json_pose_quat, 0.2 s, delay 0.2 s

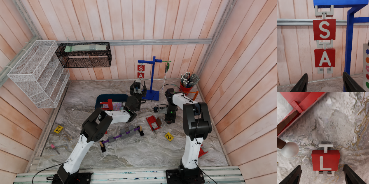R 353 -279 28, -2 -1 -100, 97 -26 -1, 72. L 521 -79 225, 95 -17 26, -18 -98 0, 60. Camera -114 -51 893, 64 -2 -77, -3 -100 0
{"right": {"position": [0.353, -0.279, 0.028], "rotation": [0.002, -0.793, -0.609, 0.009], "gripper": 0.072}, "left": {"position": [0.521, -0.079, 0.225], "rotation": [0.072, 0.606, -0.053, 0.790], "gripper": 0.060}}

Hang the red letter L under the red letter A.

{"right": {"position": [0.357, -0.278, 0.014], "rotation": [-0.004, -0.794, -0.608, 0.000]}, "left": {"position": [0.521, -0.079, 0.224], "rotation": [0.072, 0.607, -0.053, 0.790]}}
